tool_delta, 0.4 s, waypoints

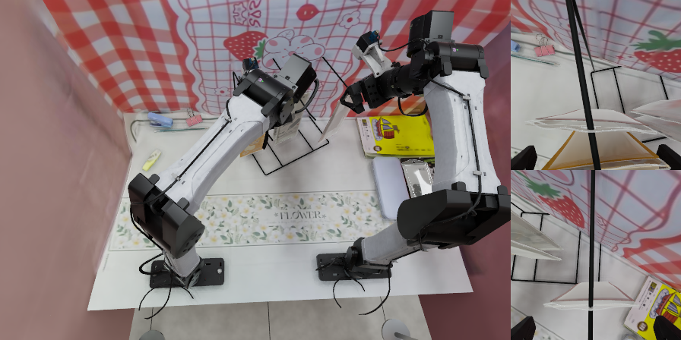R 263 516 432, -29 83 47, 85 0 53, 94. L 3 543 383, -20 82 54, 95 4 30, 95. Camera 799, 1 92 39, 100 -1 0

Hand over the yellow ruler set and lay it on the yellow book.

R495495497503500500501 L500500500500500499495
